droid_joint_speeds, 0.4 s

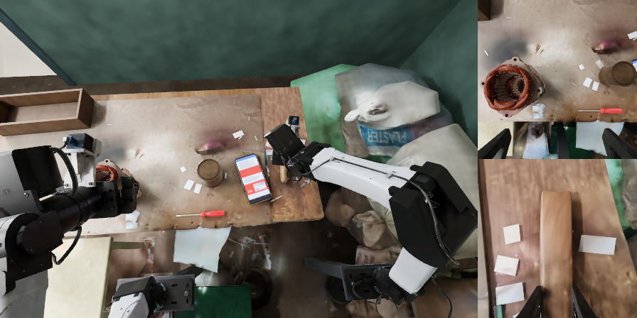R joints 37 119 73 -22 22 41, 398 -95 17, 51 -9 -86, -16 -99 1, 31. L joints 10 62 71 -72 5 8, 240 337 254, 48 0 -88, 1 -100 0, 94. Camera 113 78 727, 35 -2 -94, -5 -100 0

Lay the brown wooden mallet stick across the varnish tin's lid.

[0.02, -0.13, 0.13, -0.27, 0.01, 0.02, 0.77, 0.00, 0.00, 0.00, 0.00, 0.00, 0.00, 0.00]
